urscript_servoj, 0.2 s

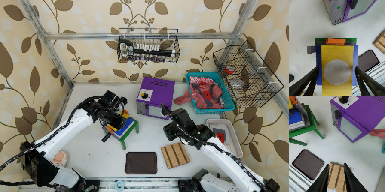R joints 33 59 55 -47 1 1, 241 -150 195, 53 34 -78, 54 -84 0, 32. L joints -34 86 81 -64 1 1, 285 109 198, 30 -22 -93, -58 -81 0, 83. Camera -123 -40 907, 63 1 -78, 0 -100 -1
servoj([0.5845, 1.0334, 0.9551, -0.8182, 0.0145, 0.0134]) # right
rq_move(167) # right
servoj([-0.6007, 1.4989, 1.4221, -1.1243, 0.0164, 0.0096]) # left
rq_move(28) # left

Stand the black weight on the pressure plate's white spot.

rq_move(166) # right
servoj([-0.6016, 1.5011, 1.4560, -1.1663, 0.0168, 0.0166]) # left
rq_move(26) # left
